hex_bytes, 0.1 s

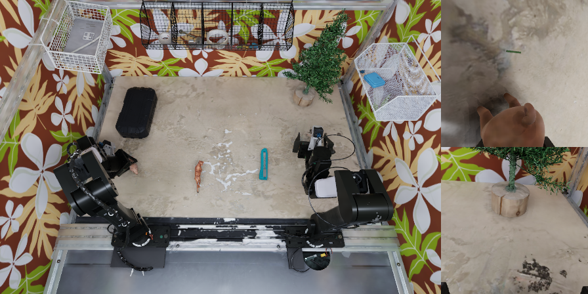R 351 868 525, 18 22 96, 98 -10 -16, 91. L -356 951 448, 37 83 41, 72 -54 44, 31. Camera 980, 0 88 48, 100 0 0

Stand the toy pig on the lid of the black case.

80080080080080080000080A82A7C5800800800D33
